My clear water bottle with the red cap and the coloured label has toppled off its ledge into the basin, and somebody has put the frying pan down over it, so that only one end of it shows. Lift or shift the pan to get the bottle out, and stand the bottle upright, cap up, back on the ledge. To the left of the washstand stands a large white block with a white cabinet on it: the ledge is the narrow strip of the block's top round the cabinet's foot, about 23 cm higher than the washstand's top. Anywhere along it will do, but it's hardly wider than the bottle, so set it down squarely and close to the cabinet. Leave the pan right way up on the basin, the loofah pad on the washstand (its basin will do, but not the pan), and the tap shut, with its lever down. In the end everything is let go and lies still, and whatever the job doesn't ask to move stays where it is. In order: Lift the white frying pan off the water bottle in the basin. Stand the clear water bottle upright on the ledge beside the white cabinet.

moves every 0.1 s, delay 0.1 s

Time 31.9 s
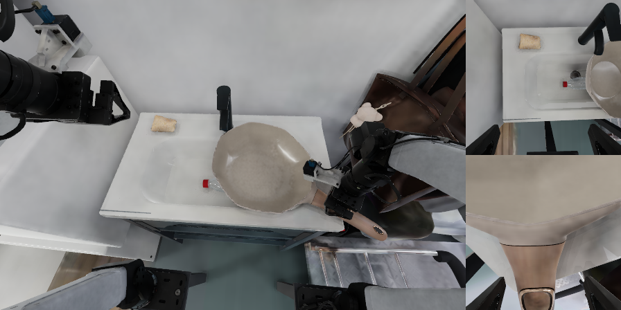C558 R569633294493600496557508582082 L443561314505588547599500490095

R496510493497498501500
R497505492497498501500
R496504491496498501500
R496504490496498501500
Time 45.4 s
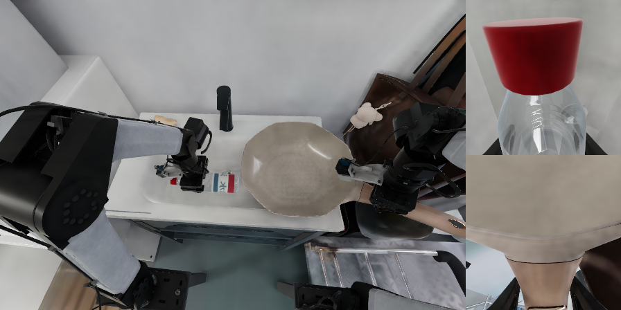C558 R591616288521597491556495582053 L471646317504600499509500600062

R492504502501500501490 L453422527515507522490
R484507503501500502490 L446418525515508529490
R477511503501500503490 L440418521514509534490
R470516503500501505490 L437418519513508536490
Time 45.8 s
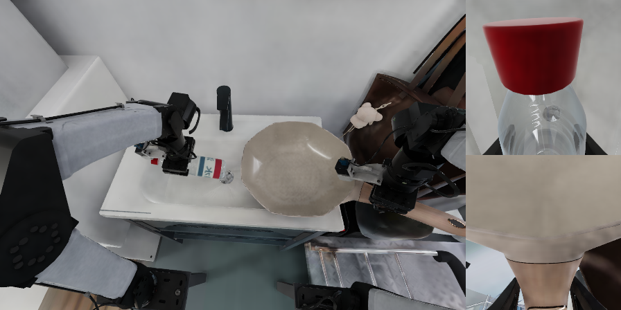C558 R590615289522597492556494583053 L460627325487598513515489598062

R466521500499502508490 L435415519513508538490
R464525496498502510490 L435411520514507538490
R464528491496502512490 L435407520514506539490
R462531489494501514490 L435404520514504540490
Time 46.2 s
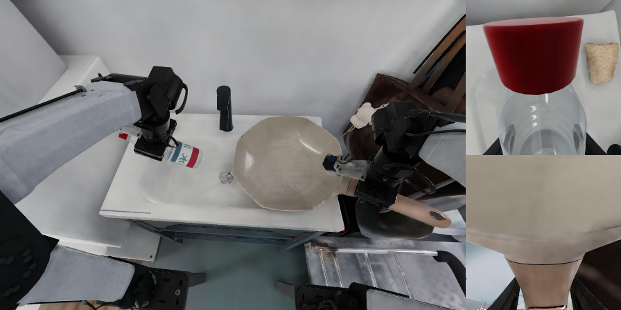C558 R585618294524597498555488583053 L444607330460588524527486595062

R462532486492501516490 L436400519514503541490
R461534484491500517490 L438397518514501542490
R463533481490500518490 L440393517513499542490
R465531479490501518490 L442389518514498542490
